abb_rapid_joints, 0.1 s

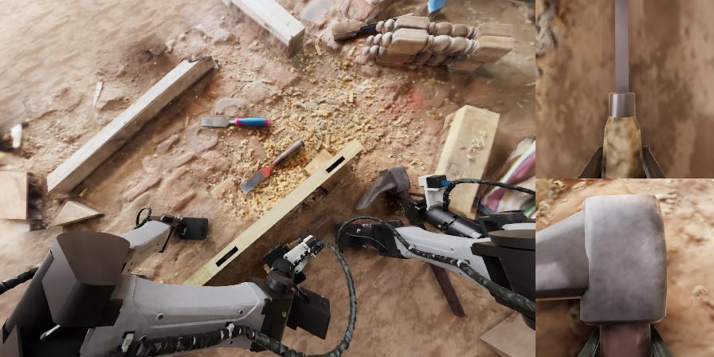R joints -81 81 29 -48 -40 -101, 128 -432 25, 61 23 -76, 30 -95 -5, 34. L joints -107 108 69 -42 -21 -56, -51 -59 37, 30 -25 -92, -75 -66 -7, 30. Camera 48 -3 568, 23 3 -97, 4 -100 -2
T_ROB_R: MoveAbsJ [-81.4,80.8,28.6,-47.7,-39.8,-101.4], vmax, fine, tool0;
T_ROB_R: g_MoveTo 34.5;
T_ROB_L: MoveAbsJ [-107.1,108.1,69.1,-41.8,-21.2,-56.1], vmax, fine, tool0;
T_ROB_L: g_MoveTo 30.4;

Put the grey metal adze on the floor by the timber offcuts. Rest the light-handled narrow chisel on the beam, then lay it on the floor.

T_ROB_R: MoveAbsJ [-80.7,82.8,26.5,-42.4,-42.8,-100.5], vmax, fine, tool0;
T_ROB_R: g_MoveTo 0.0;
T_ROB_L: MoveAbsJ [-107.1,109.5,67.2,-35.3,-21.2,-56.1], vmax, fine, tool0;
T_ROB_L: g_MoveTo 0.0;
